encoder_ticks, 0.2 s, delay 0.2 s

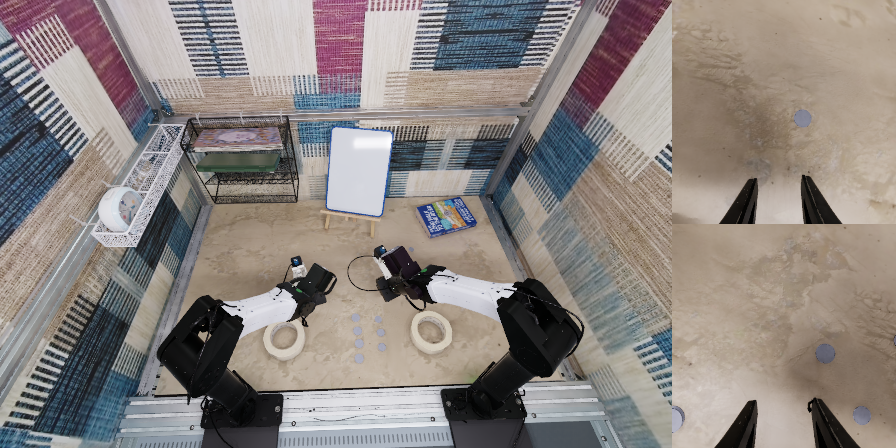R joints 36 93 52 -17 5 8, 320 -91 64, 46 24 -86, 46 -89 0, 36. L joints -39 90 44 -17 -24 -49, 306 148 53, 56 5 -82, 24 -97 10, 33. Camera -120 55 908, 63 0 -78, -3 -100 -2
2460,3108,2641,1851,2106,2135,36,1608,3073,2553,1854,1775,1496,33

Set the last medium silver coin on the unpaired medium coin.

2369,3272,2928,1608,2065,2150,36,1608,3073,2553,1854,1775,1496,33
